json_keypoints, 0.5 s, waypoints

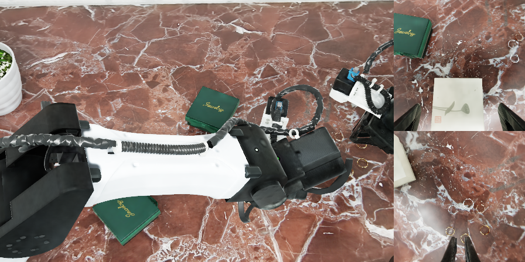R 289 -307 88, 23 34 -91, 81 -58 -1, 12. L 233 -129 88, 61 -13 -78, -22 -97 -1, 94. Camera -119 -12 727, 55 0 -83, -1 -100 0
{"right": {"points": [261.9, -347.3, 197.5, 275.9, -297.3, 88.2, 302.2, -316.0, 87.7]}, "left": {"points": [159.6, -113.5, 181.7, 219.9, -184.9, 87.3, 245.4, -73.5, 88.4]}}

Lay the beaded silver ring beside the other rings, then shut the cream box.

{"right": {"points": [260.9, -347.0, 197.0, 275.5, -296.6, 87.8, 302.1, -315.6, 87.5]}, "left": {"points": [157.7, -110.6, 195.4, 218.4, -182.0, 100.9, 243.8, -69.7, 102.5]}}
